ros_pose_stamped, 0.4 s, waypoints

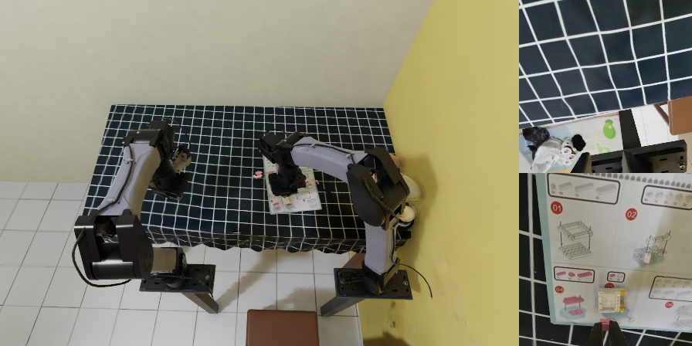R 260 -33 49, -1 -1 -100, 25 -97 1, 6. L 201 293 137, -1 0 -100, -25 -97 0, 25. Camera -174 30 879, 52 2 -85, 3 -100 -1
right_pose: {position: {x: 0.2596, y: -0.0332, z: 0.0492}, orientation: {x: 0.992, y: 0.126, z: -0.003, w: 0.005}}
right_gripper: {position: 0.0063}
left_pose: {position: {x: 0.2008, y: 0.2929, z: 0.1370}, orientation: {x: -0.992, y: 0.128, z: 0.005, w: 0.001}}
left_gripper: {position: 0.0254}

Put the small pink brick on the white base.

right_pose: {position: {x: 0.2595, y: -0.0316, z: 0.0345}, orientation: {x: 0.992, y: 0.126, z: -0.004, w: 0.002}}
right_gripper: {position: 0.0044}
left_pose: {position: {x: 0.2007, y: 0.2918, z: 0.1369}, orientation: {x: -0.992, y: 0.124, z: 0.004, w: 0.001}}
left_gripper: {position: 0.0262}
